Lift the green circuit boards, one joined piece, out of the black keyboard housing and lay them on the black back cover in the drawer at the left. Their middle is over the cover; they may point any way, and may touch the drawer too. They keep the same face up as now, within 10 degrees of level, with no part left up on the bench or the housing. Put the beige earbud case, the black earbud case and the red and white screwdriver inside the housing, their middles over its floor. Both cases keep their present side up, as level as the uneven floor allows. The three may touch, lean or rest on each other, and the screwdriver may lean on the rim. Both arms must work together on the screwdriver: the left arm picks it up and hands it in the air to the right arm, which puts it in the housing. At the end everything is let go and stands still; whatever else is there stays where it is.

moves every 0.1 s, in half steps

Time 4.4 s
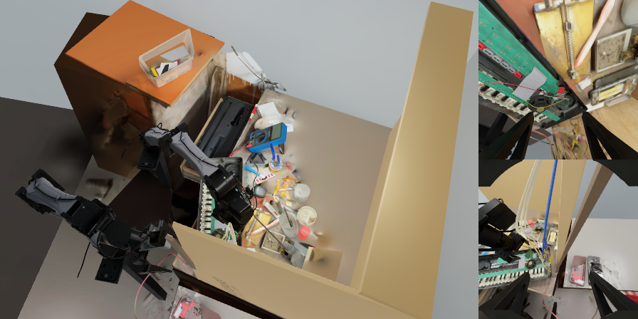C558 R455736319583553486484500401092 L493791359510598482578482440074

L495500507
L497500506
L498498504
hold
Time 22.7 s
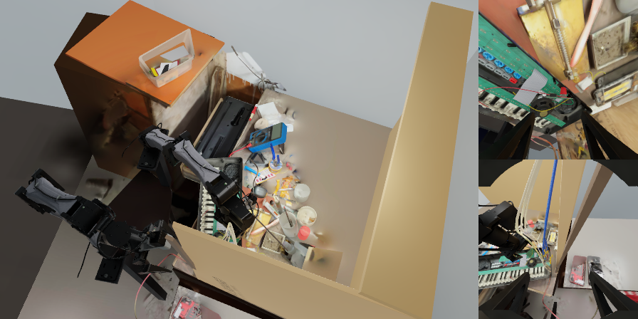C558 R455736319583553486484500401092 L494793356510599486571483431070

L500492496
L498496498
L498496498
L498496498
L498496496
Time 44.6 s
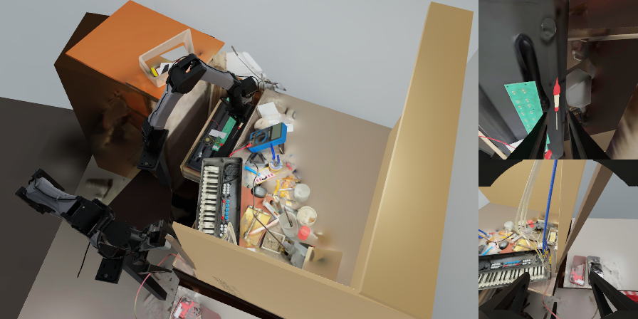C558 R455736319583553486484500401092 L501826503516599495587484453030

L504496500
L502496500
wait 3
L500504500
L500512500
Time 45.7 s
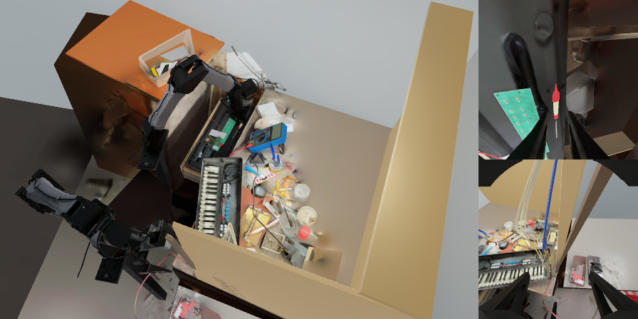C558 R455736319583553486484500401092 L501831503516599495587483453030

L500538500
L502532500
L502534500
L500536500
L500536500
L500536500
L500536500
L500534500
L500534500
L500536500
L500536500
L500534500
L500536500
L500536500
L500536498
L500536498
L500534500
L500522500
L500510498
L498502498500498502495
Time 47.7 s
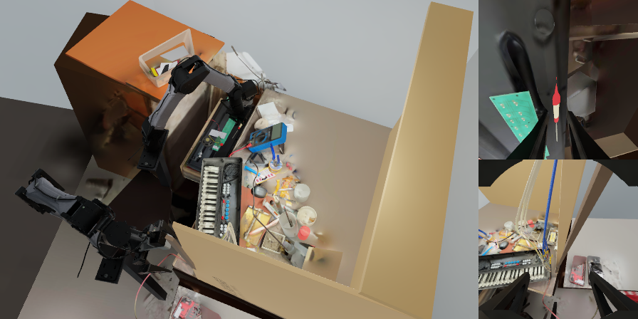C558 R455736319583553486484500401092 L502832504517599495587483453029

L498496498500498502495
L496496496500498502495
L494496497
L492498497
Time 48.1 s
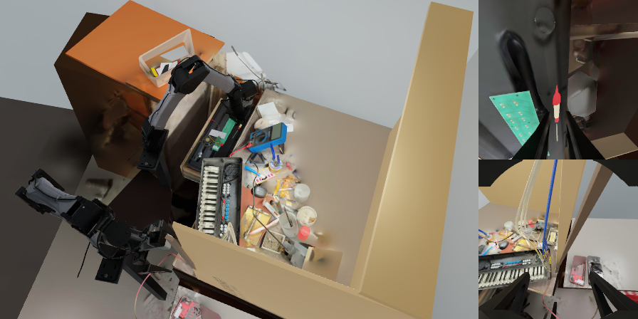C558 R455736319583553486484500401092 L502832504516599495587483453023

L492500497
L492510497
L492518497
L492526497
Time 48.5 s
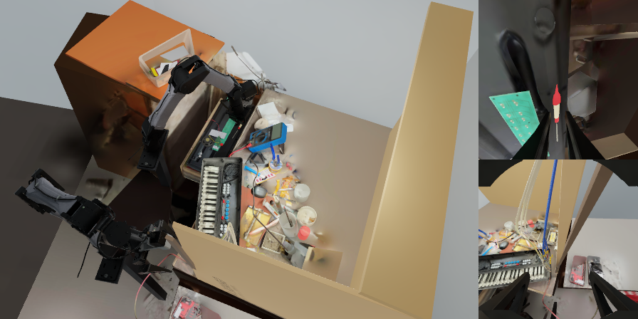C558 R455736319583553486484500401092 L502832504517598495586483453023

L492532497
L492534497
L491536495
L492536497
L492536497
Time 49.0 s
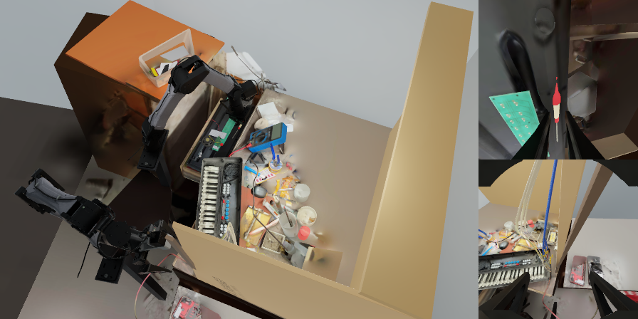C558 R455736319583553486484500401092 L502832504517598495586483453023

L492536497
L492536497
L492536497
L492536497
L492536497
L491536495
L492534497
L491536495
L492536497
L492536497
L492536497
L494526497
L494516497
L498500498
L500486500
L500484500
L502482502
L505482506500498502495
L507482507498498502495
L511486515496498502490
L512492523494498503492
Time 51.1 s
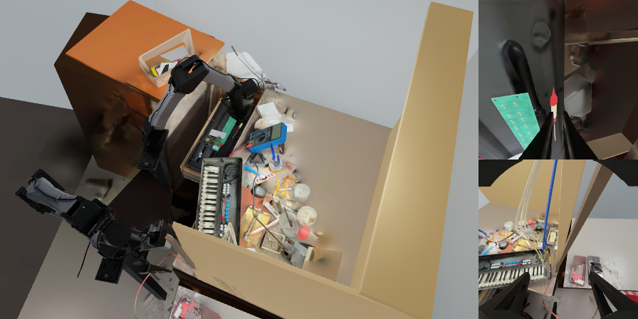C558 R455736319583553486484500401092 L504830505519598496586481453013

L508500523492498505492
L500510520491500507500
L495510509491500509500
L496508504493502507500
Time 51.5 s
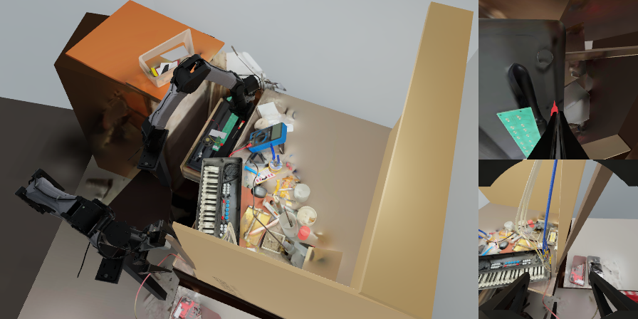C558 R455736319583553486484500401092 L505831509519598494587480454004

L496504498493502507500
L496502498495500507500
L494502497495500507500
L494502497495500507500
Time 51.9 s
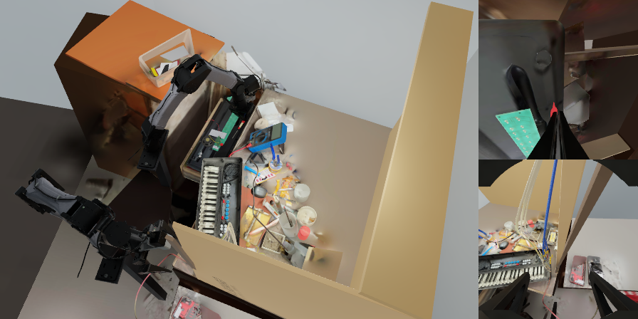C558 R455736319583553486484500401092 L506831509519598494586480454004

L494502497497500506500
L494502499497500506500
L494500499
L494500499
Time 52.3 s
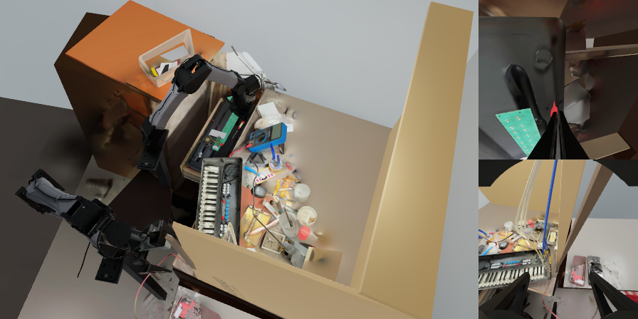C558 R455736319583553486484500401092 L505831509517598492587481454004

L496500498
hold
hold
hold
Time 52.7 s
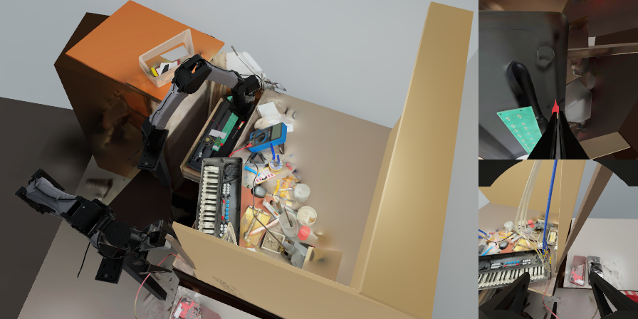C558 R455736319583553486484500401092 L505831509516598492587482454004

hold
L500504502
L502506502
L502510502
L502514502
L504512504
L506512503
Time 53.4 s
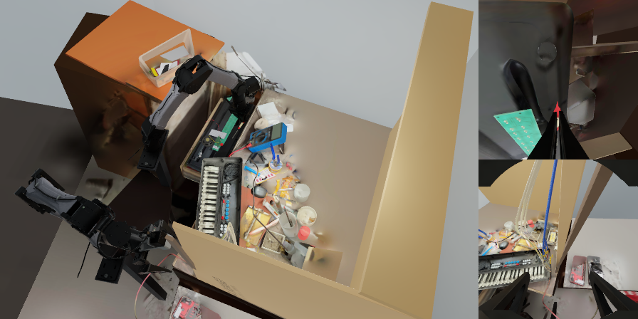C558 R455736319583553486484500401092 L504833508515598491587483454004

L506508503
L508508503
L512508501501500494500
L514508501499500492500
L518508498499500490500
L520508496497500488500
L522508494497500488500
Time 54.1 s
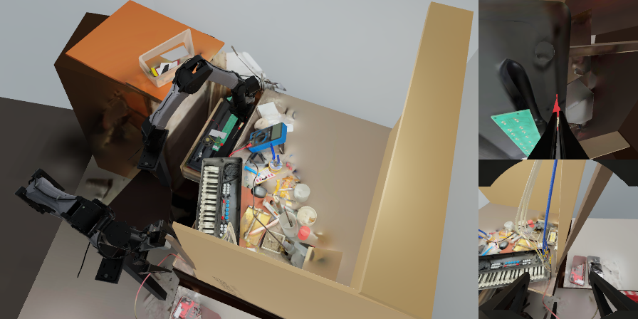C558 R455736319583553486484500401092 L505833508516598490587481454004

L524508494497500488500
L524510494497498488500
L523510492497498488500
L523510492499498488500
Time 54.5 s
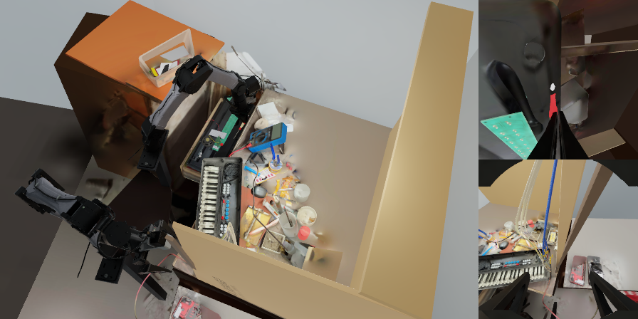C558 R455736319583553486484500401092 L507833507519597487586477454004

L523510492499498488500
L520506494499498490500
L513504493499498492500
L511500493499498494500
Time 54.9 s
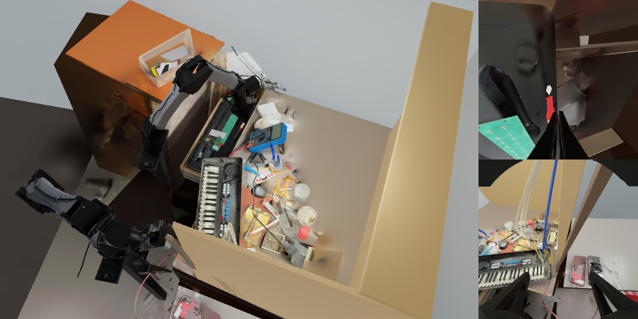C558 R455736319583553486484500401092 L508833507521597487585475454004

L511496493499498494500
L510490495499496494500
L508484495499496494500
L505478491501496494500
L503474490503498494500
L495472484506498495512
L486470483508496495512
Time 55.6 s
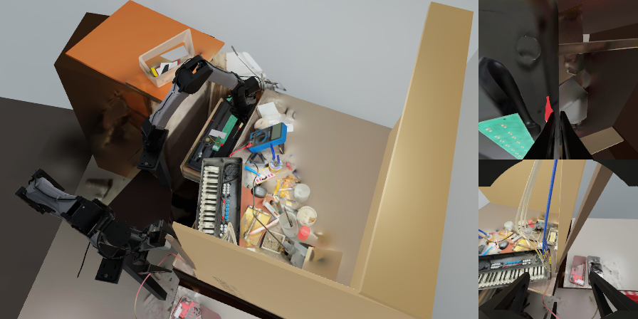C558 R455736319583553486484500401092 L506833506521597486586475455012

L484466483512496497514
L489464485514496495508
L497466490514496495507
L502470496514494495500
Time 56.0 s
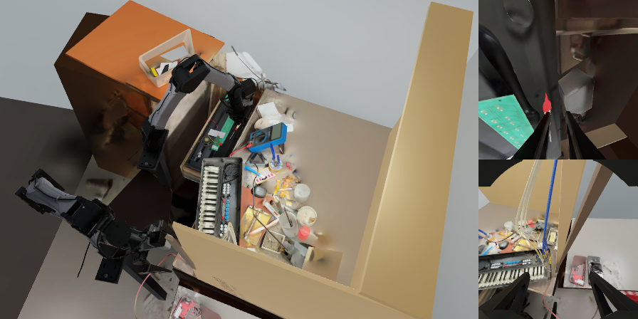C558 R455736319583553486484500401092 L502832502519597486586477455025

L508470501513494493500
L510472501513496493500
L514470503511496493500
L516470502511496491500
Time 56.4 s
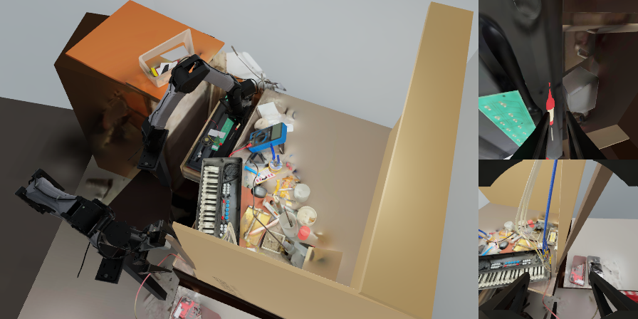C558 R455736319583553486484500401092 L501832502517598487587479455026

L518468502511496491500
L518468502511496491500
L518470504509498491500
L515478507507498491500
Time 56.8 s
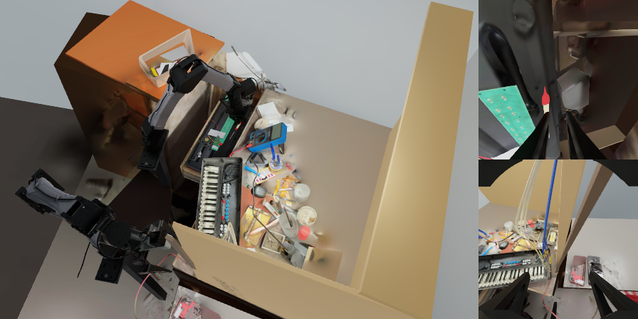C558 R455736319583553486484500401092 L503829502520597491586478455026

L507492505504498496500
hold
L498506500
L498504500
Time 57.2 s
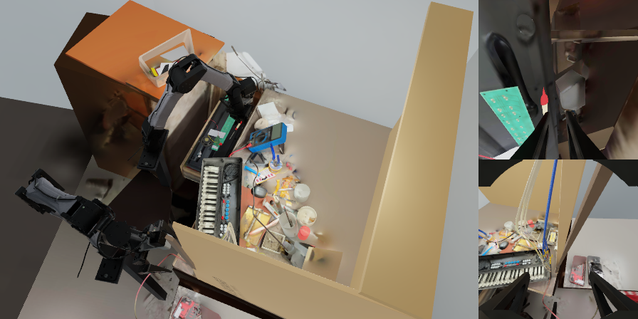C558 R455736319583553486484500401092 L503828503522597492586477455026

L498504498
L498504498
L498504498
L498504500
L498504498
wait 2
L491504495500500504500
L483504490503498508500
L468502479503496516495
L459498470506496522495
L455488466508494523490
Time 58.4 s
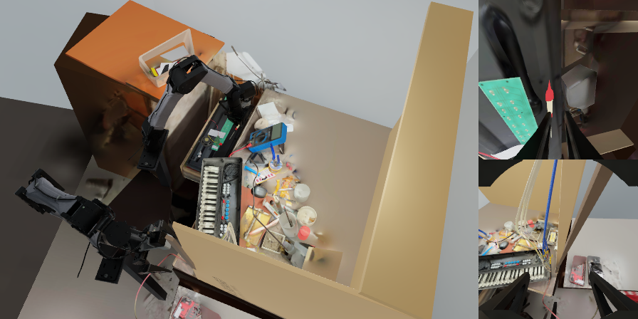C558 R455736319583553486484500401092 L499830500516599494588483455020

L449484467510492525490
L447484473508492525491
L450490479506492524493
L461496488504494520500
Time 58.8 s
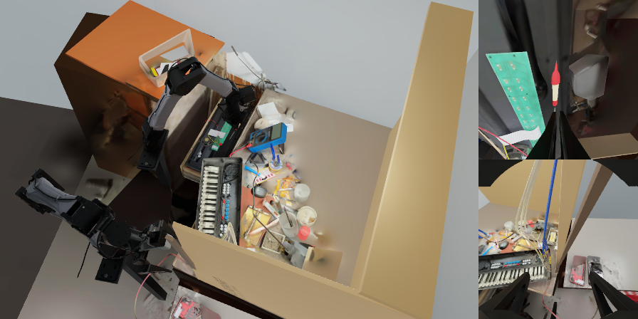C558 R455736319583553486484500401092 L496829496509600498589491456006

L469500491501496514500
L477504494501496510500
L479512494499498510500
L483516494501498508500
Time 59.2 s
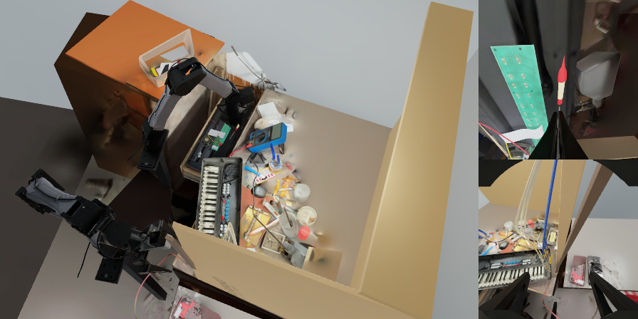C558 R455736319583553486484500401092 L493830495505600499590495457003

L487522495501498508500
L487528495501498508500
L490530497501498506500
L487532495499500506500
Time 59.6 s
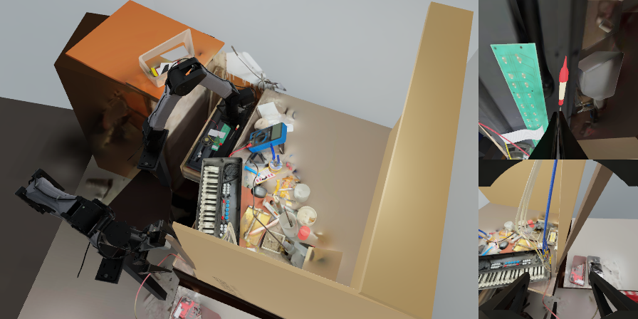C558 R455736319583553486484500401092 L493831495505600500590495458003

L487534495499500508500
L487530495499500508500
L487528495499500508500
L487524495499500508500
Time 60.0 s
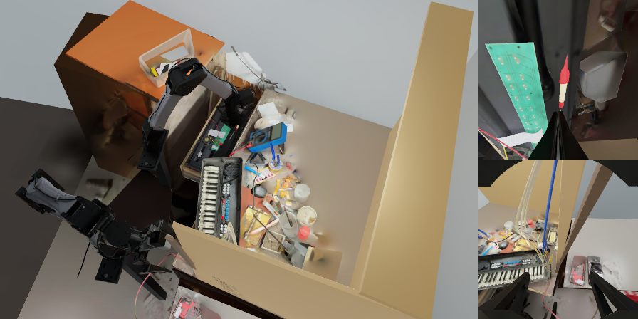C558 R455736319583553486484500401092 L493832495505600500590495458003

L487524495499500508500
L486524495499500508500
L486524495499500508500
L487520495499500508500
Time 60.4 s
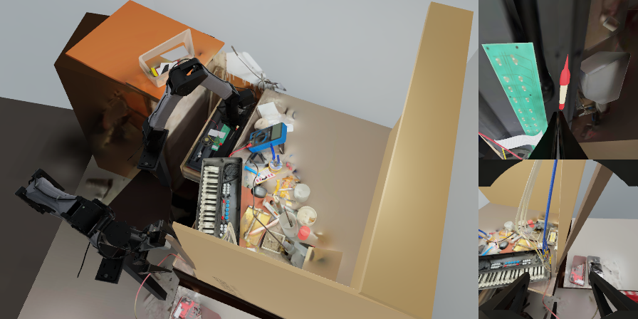C558 R455736319583553486484500401092 L493833495505600500590495458003

L489516495499500506500
L490516497499500506500
L490516497499498506500
L492516497
L492516497
L490516497
L490516497
L492516497
L492516497
L490516497
L494506497
L496498498
L496486498
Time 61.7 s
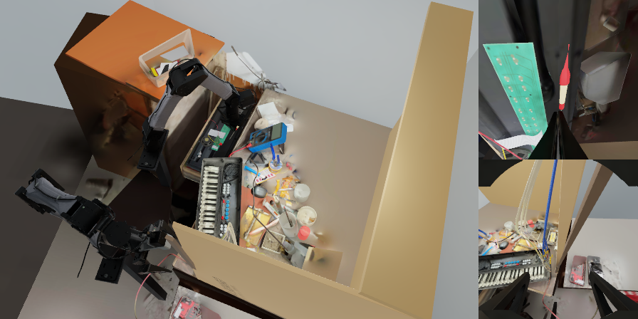C558 R455736319583553486484500401092 L493833495505600500591496458003

L498476498
L492476497
L489476495
L487476493
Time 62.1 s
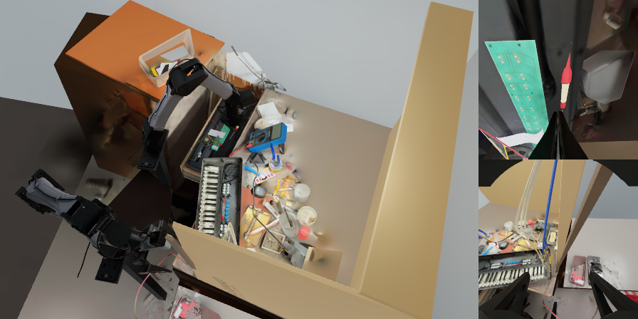C558 R455736319583553486484500401092 L492833495503600500591497458003

L483476492
L483476490
L483476492
L485478491
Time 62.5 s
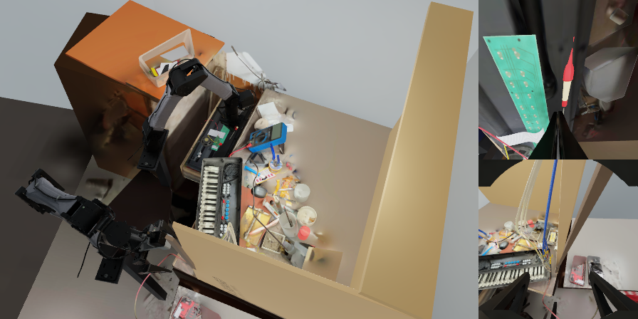C558 R455736319583553486484500401092 L491833494503600500591498458003

L487478495
L489480495
L489482495
L489488495
L489494495
L489502495
L489508495
L489512495
L489518495
L485520493
L485520493
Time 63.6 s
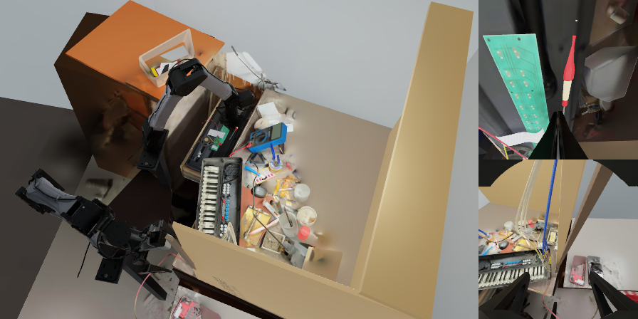C558 R455736319583553486484500401092 L491833494503600500591497458003

L486520495
L486520495
L485520493
L485520493
L485520493
L486520495
L485520493
L485520493
L485520493
L486520495
L485520493
L485520493
L485520493
L487510495
L489500495
L492486497
L496470498
L505468510496502496500
L512466523491504493500
L519462534489508489500
